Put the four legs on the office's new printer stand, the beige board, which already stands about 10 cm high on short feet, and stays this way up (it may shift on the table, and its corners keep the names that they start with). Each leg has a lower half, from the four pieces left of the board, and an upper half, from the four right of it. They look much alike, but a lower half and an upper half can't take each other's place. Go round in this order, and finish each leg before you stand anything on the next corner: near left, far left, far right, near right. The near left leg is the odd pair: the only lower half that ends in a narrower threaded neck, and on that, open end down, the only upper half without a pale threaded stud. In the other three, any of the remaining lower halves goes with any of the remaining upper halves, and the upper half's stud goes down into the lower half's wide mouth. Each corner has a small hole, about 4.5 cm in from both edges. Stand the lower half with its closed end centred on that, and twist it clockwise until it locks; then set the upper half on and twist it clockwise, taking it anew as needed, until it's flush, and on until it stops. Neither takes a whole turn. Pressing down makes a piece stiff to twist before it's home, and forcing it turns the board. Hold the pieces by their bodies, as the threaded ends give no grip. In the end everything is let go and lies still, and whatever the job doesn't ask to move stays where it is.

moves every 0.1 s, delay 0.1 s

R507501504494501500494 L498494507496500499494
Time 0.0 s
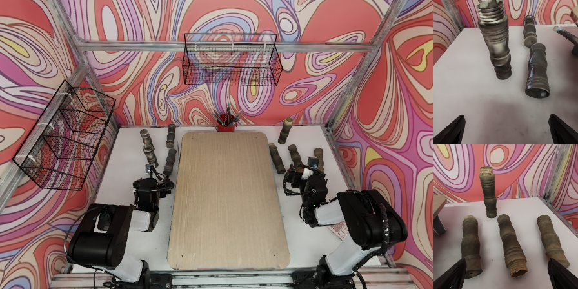C551 R592693383513524596599501487090 L437701372479543588598510518090

R514502508487501500494 L495488515491501497494
R521500512482502501488 L493478524487501495488
R524495513480501501488 L491470528486501494488
R523502508476500502488 L492476522481502494488
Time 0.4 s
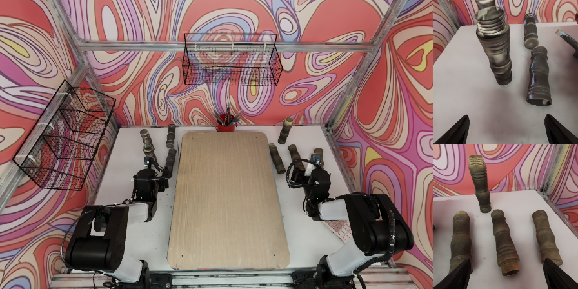C551 R597693386515534593599500484078 L435696378481550584598509517078

R522511502472499503491 L493485515477503493490
R520515497470499505495 L493489512475503492494
R520513495471499506500 L493493510474503492500
R520515494472499508500 L494495509473503492500
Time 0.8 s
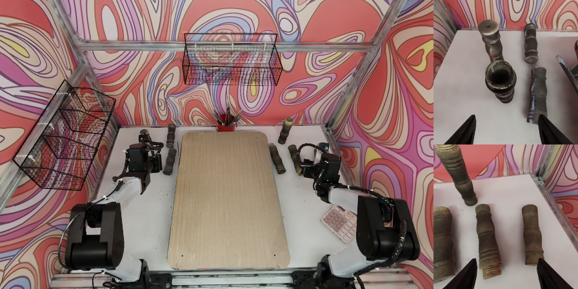C551 R606693389516555582598499482067 L432685388486563577599505514066

R520520494471500509500 L494493507473503492500
R519527493471500510500 L497498499480503494500
R515526493474499510500 L500504491486502496500
R510521492479498509500 L502510484490502498500
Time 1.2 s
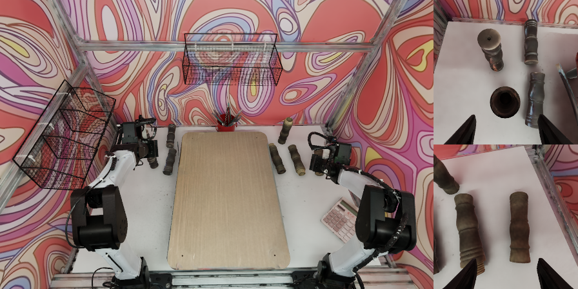C551 R615698391512576563598502478067 L430682394492578563599500512066

R507516493483498508500 L501506490493501499500
R504512496487498507500 L499501496497501500500
R504509498490498506500 L498499498
R503507498491499505500 L498497501
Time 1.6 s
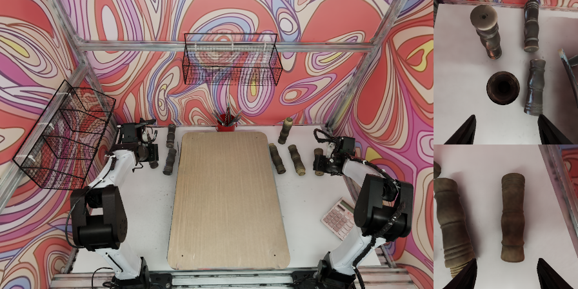C551 R618703390507585552597506478066 L430684391494581558599499511066

R504506499492499504500 L498496502
R504505500493499504500 L498496503
R505505500494499504500 L499497502
R503504499495499503500
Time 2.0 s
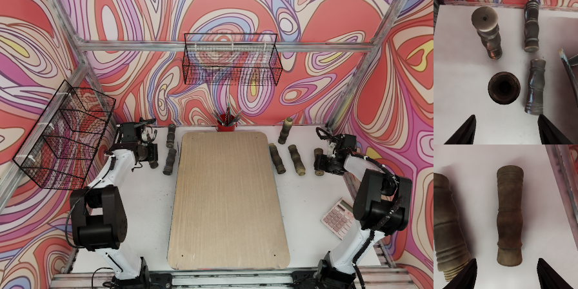C551 R619705390504588547597508477066 L430683391494581558599500511066

R501501499496499502500
R499499499497498502500
R499497500
R499498500
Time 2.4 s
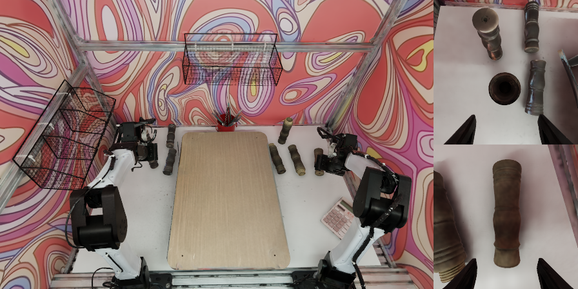C551 R620706390503589545597509477066 L430683391494581559599500511066

hold
hold
hold
hold
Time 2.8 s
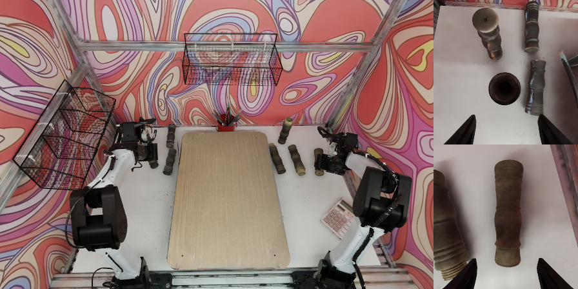C551 R620705390502590544597509478066 L430683391494581559599500511066

hold
hold
hold
L499508505
L498515510
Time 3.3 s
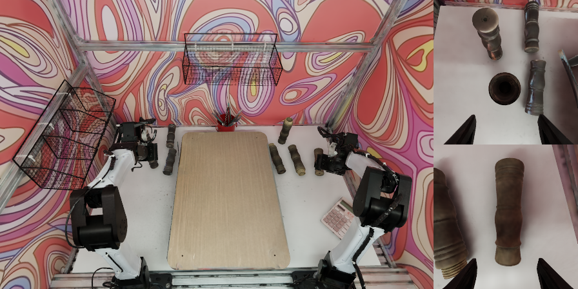C551 R620705390501590543597509478066 L430683391494581558599500511066

L497522516
L497521518
L497516518
L497509517504500500500
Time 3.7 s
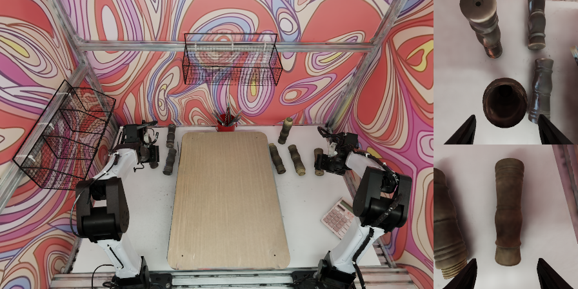C551 R620705390501590543597509478066 L429692395494583555599500511066

L497505516504500500500
L498503514504500501500
L498501513504500501500
L499498511504500501500
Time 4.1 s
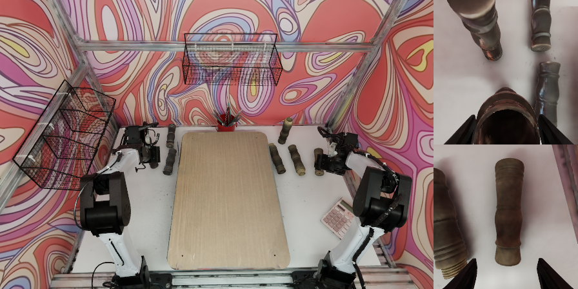C551 R620705390501590543597509478066 L429696397494583556599499511066

L499498511504500500500
L499499511503500500500
L499500512503500500500
L499500510503500500500
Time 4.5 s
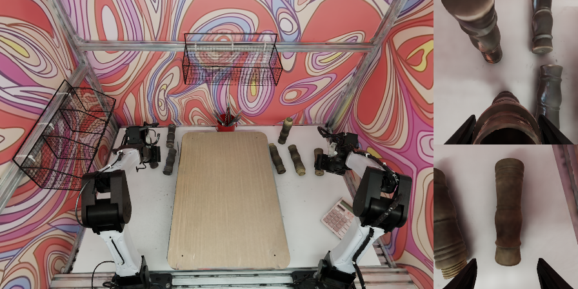C551 R620705390501590543597509478066 L429697399494583556599499511066

L499498508503500501500
L499496507503500501500
L499495506503500500494
L500496505503500500494
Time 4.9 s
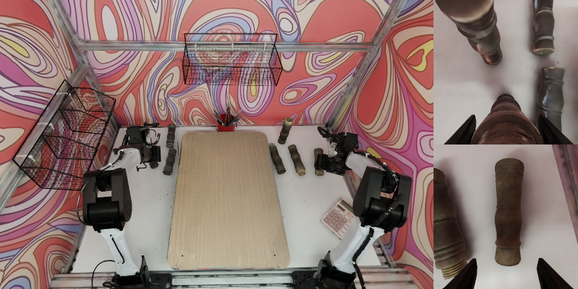C551 R620705390501590543597509478066 L429698400494582556599499511064

L500496505503500500488
L499496505503500500488
L500497504502500500488
L500498502501500500488
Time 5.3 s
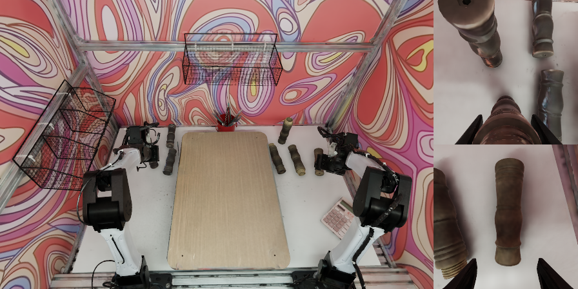C551 R620705390501590543597509478066 L429697401494581558599499511047

L500499501500500500488
L500499501500500500488
L500499501500500500488
L500499500500500500494
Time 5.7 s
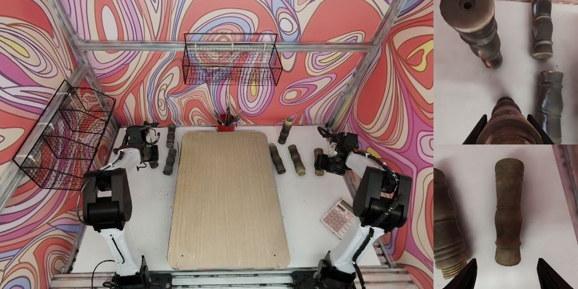C551 R620705390501590543597509478066 L429697401494581558599499511041

L500499500500500500494
L500499500500500500494
L500499500500500500504
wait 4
L500488499
L500476499
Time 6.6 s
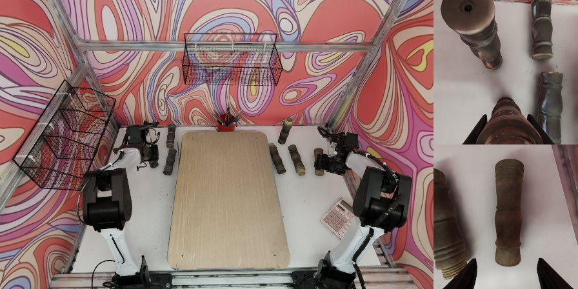C551 R620705390501590543597509478066 L429697401494581558599499511041

L503467491501502502500
L507463482503504503500
L513463469503506504500
L517463463504507504500
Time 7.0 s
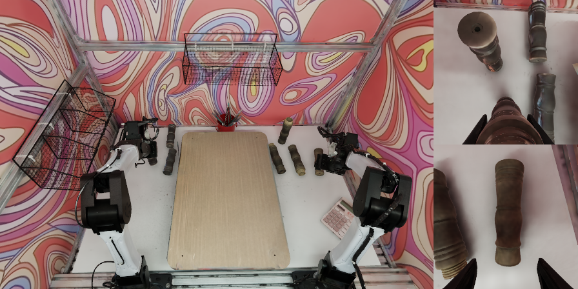C551 R620705390501590543597509478066 L429688399494580560600501509041

L521470459502508504500
L523477459500509503500
L523482459498509502500
L523484458497509502500
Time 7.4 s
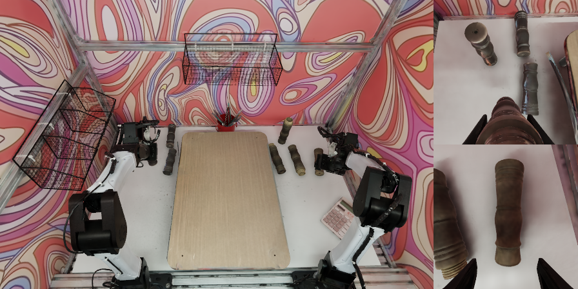C551 R620705390501590544597509478066 L434678389496577563600503502041

L525486457497509501500
L526487456497510501500
L526488455496510500500
L525489455496510500500
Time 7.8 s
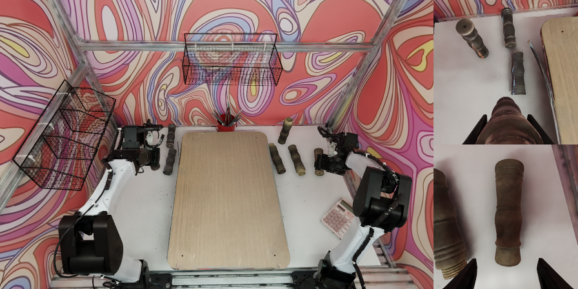C551 R620705390501590544597509478066 L441671378501578563600504494041

L525491454495511500500
L525493453495511501500
L524495452494511502500
L523496451494511502500
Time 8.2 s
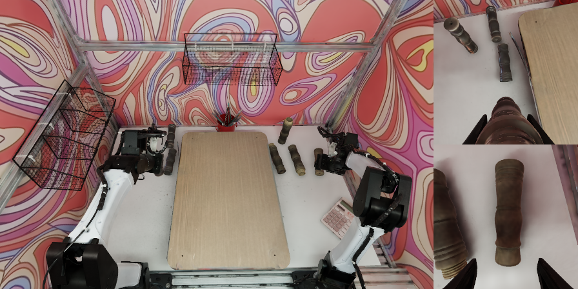C551 R620705390501590544597509478066 L449665367507578562599504484041

L521498451493512503500
L519499450493512503500
L519501450492513504500
L518501449491513504500
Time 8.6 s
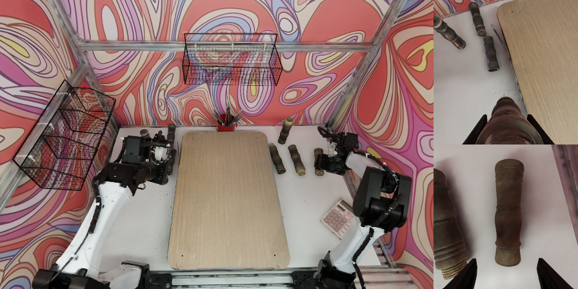C551 R620705390501590544597509478066 L455661357512580559596505474041

L517502449491514505500
L516501449490514505500
L516499450490514506500
L515498451490515505500
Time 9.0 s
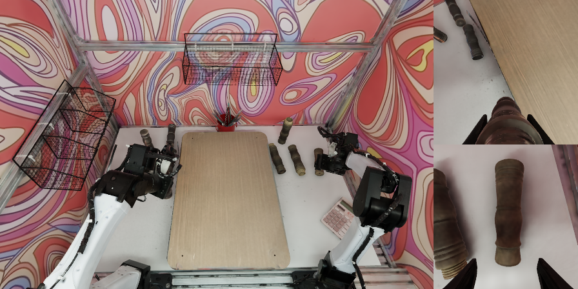C551 R620705390501590544597509478066 L463660341518585549590506457041

L514500451489515506500
L512503450488515506500
L512504452488515506500
L508505456489512505500
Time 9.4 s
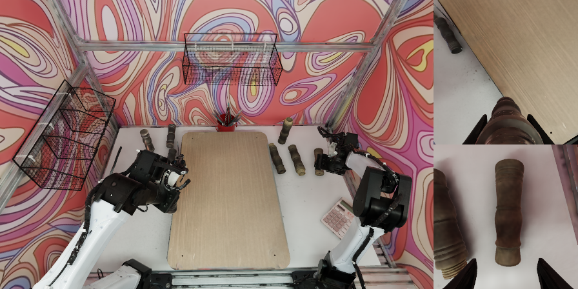C551 R620705390501590544597509478066 L469659328522590537581504442041

L505504462491509504500
L501503473493505503500
L500502477494504502500
L500502479495503502500
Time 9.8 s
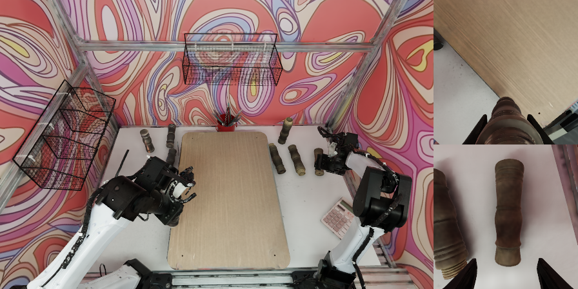C551 R620705390501590544597509478066 L472660321523593529575503434041

L501502479495504502500
L500502481496503501500
L499502483496502501500
L499502483497502501500
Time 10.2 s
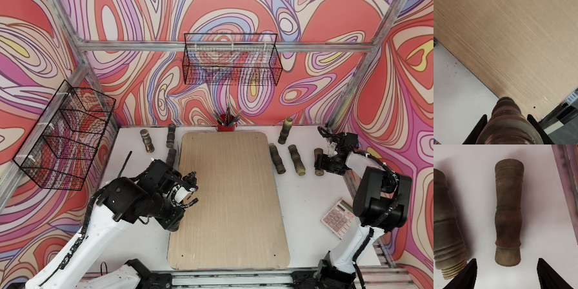C551 R620705390501590544597509478066 L473660317523594526572502430041

L500502483496503501500
L500502483496503501500
L498502486497501501500
L498502489
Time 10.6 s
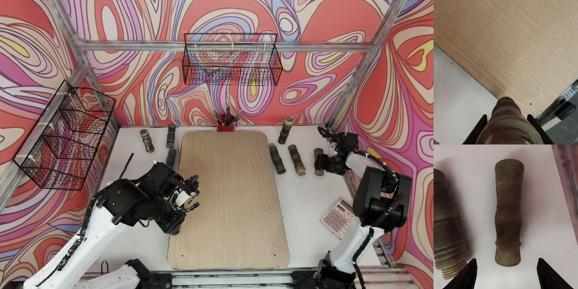C551 R620705390501590544597509478066 L474660314524594524569501428041

L497501491
L496502492
L496502492
L496502492
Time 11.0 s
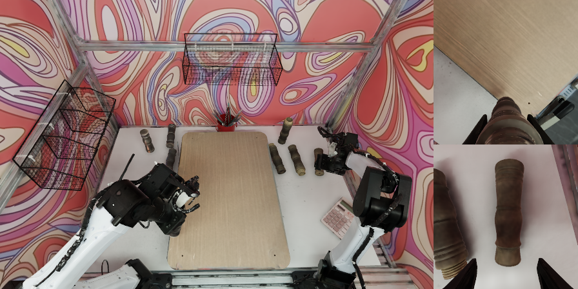C551 R620705390501590544597509478066 L474660314524594524569500428041

L496502493
L497502496
L498503498
L499503499
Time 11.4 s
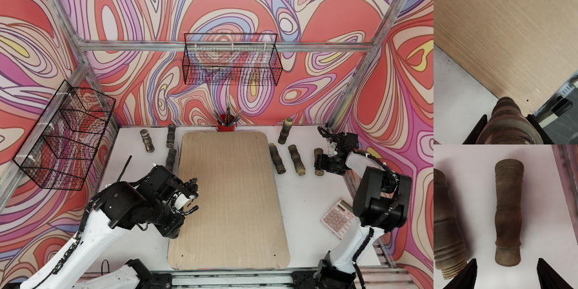C551 R620705390501590544597509478066 L474660312524595523570500428041

L500502500
L500502500
L500502500
L500502500
L500502500
L500502500
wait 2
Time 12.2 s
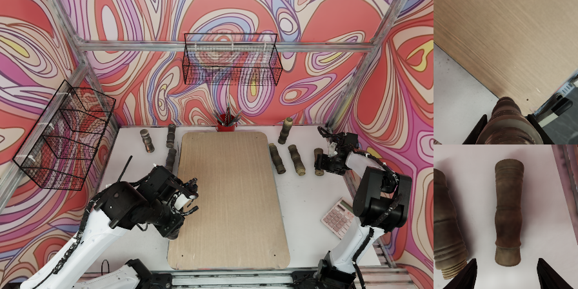C551 R620705390501590544597509478066 L473660312523595522570500428041

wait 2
L502499490503496499500
L503498481507491497500
L503497475510487495500
L500494479512481493500
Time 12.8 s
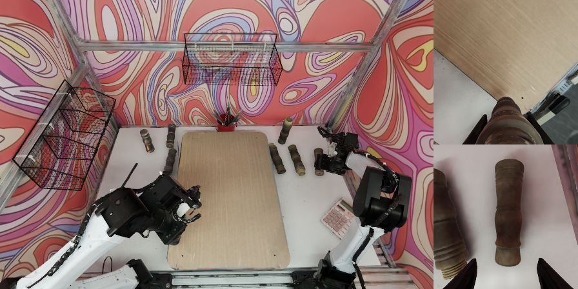C551 R620705390501590544597509478066 L476661305525594525568501427041

L498496486511478493500
L497498490510476494500
L494498499508478496500
L494499502508479495500
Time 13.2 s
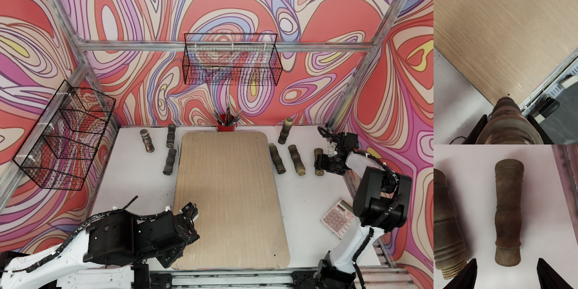C551 R620705390501590544597509478066 L478660296528590534574502433041

L494499503508480495500
L496500500507484495500
L496499502507486495500
L495500505507485495500
